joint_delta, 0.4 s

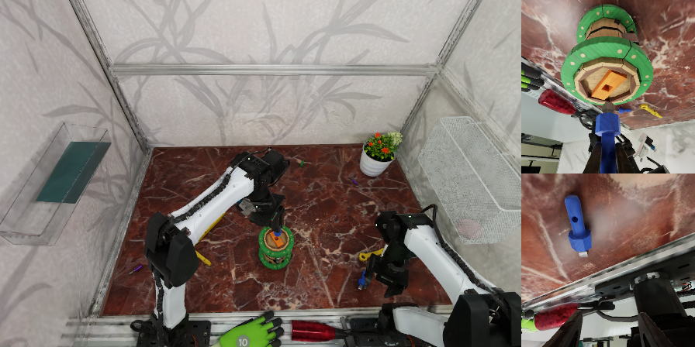R joints 1 69 45 -85 -10 31, 93 -273 89, -33 16 -93, -50 -87 3, 50. L joints -40 109 106 -82 25 -100, 239 9 192, -21 -38 -90, 86 -51 1, 12. Camera -124 66 885, 63 -1 -78, -1 -100 1

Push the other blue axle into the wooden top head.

R505493493591497534501 L500500500499500500488
